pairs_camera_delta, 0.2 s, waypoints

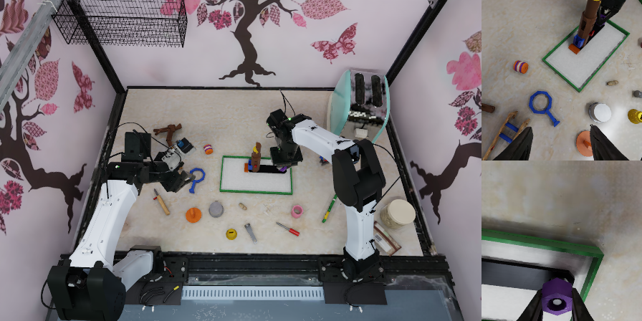R 154 20 999, 0 49 87, 99 -13 7, 28. L -166 32 831, 53 1 85, 63 66 -40, 58. Camera 918, 0 -49 -87

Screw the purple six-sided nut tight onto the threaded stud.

R: position x=+1 y=+4 z=+5 rotation rx=-0.4 ry=+16.4 rz=+29.8 grip=-28 | L: position x=+0 y=+0 z=+0 grip=-1
